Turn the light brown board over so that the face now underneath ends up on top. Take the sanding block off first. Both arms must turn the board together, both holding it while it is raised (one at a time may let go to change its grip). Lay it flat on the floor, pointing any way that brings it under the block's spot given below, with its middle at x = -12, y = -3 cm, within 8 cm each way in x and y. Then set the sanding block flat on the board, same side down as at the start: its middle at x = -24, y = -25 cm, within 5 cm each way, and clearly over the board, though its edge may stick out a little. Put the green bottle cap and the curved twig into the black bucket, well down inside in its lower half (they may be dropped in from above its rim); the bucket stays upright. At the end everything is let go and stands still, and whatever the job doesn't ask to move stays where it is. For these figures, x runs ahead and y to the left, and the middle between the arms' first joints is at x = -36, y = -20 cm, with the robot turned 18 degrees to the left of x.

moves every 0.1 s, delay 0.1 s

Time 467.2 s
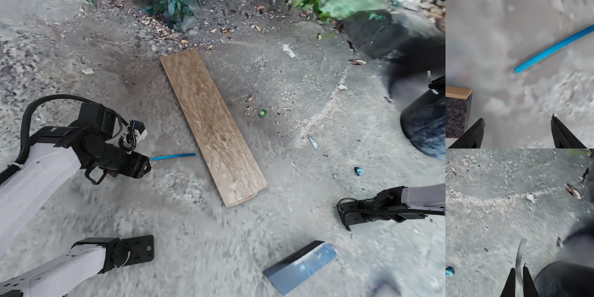C569 R660592343474584548576487564007 L448642283520597511594484469069

R491441500515507508500 L523497493500491495500
R492435500517508509500 L526498492499490494500
R491445498514506507500 L519498493500491495500
R492444496515506508500 L521498492499491495500
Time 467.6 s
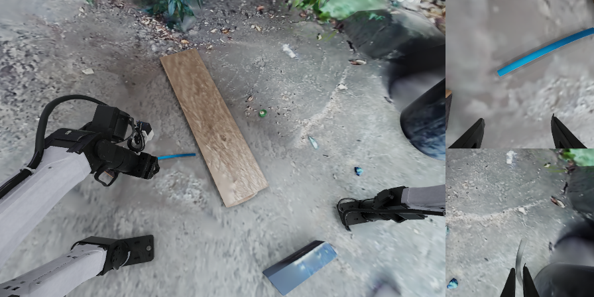C569 R661582344473578557581486557007 L453642282521597512595482475069

R495441495516507509500 L525497491499490494500
R497440495517507509500 L526497491499490494500
R502440493518508510500 L527496491499488494500
R507442491519508511500 L529496491498488494500
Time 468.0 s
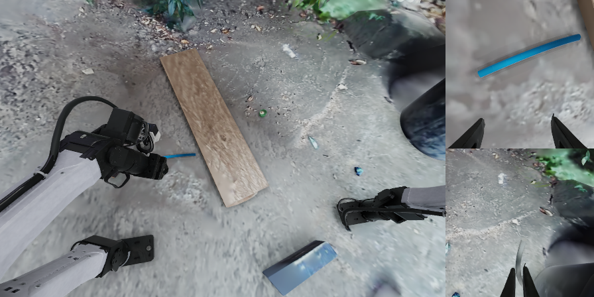C569 R663570345473568568587487548007 L460642281523597512596480482069

R507448491517507510500 L525496491498489495500
R511453489516505508500 L523496492498488495505
R517458488516503507500 L523495494499488495505
R526461487516503507500 L524495494499489495500
